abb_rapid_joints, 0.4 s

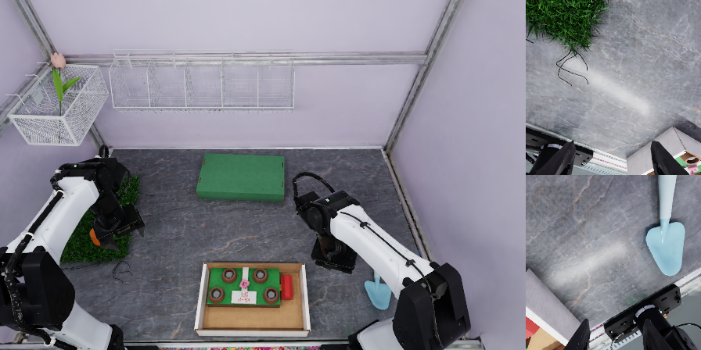R joints 27 82 66 -85 14 51, 186 -255 123, -8 -29 -95, -40 -87 30, 43. L joints 1 91 81 -83 3 -33, 262 298 144, -6 -5 -100, 56 -83 1, 62. Camera -128 -54 864, 65 -1 -76, -1 -100 0
T_ROB_R: MoveAbsJ [26.5,82.2,66.1,-85.5,13.7,51.2], vmax, fine, tool0;
T_ROB_R: g_MoveTo 43.0;
T_ROB_L: MoveAbsJ [1.1,91.0,80.8,-83.0,3.1,-32.8], vmax, fine, tool0;
T_ROB_L: g_MoveTo 62.0;

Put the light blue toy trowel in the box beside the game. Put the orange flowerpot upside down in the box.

T_ROB_R: MoveAbsJ [20.6,76.7,58.6,-75.3,22.6,35.7], vmax, fine, tool0;
T_ROB_R: g_MoveTo 42.3;
T_ROB_L: MoveAbsJ [11.7,97.6,85.5,-76.8,0.6,-17.5], vmax, fine, tool0;
T_ROB_L: g_MoveTo 67.1;
